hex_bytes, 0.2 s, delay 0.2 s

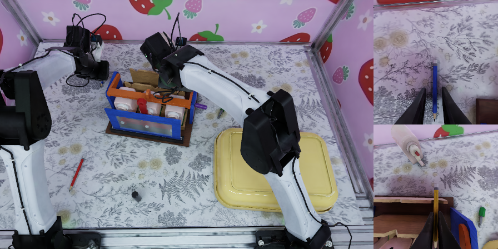R -7 589 473, 9 81 57, 99 0 -16, 7. L -296 675 568, 6 86 50, 99 0 -11, 28. Camera 696, 2 88 47, 100 -3 0

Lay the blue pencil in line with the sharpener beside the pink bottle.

800800800800800800FFF7FD80E8077F0803819FFF
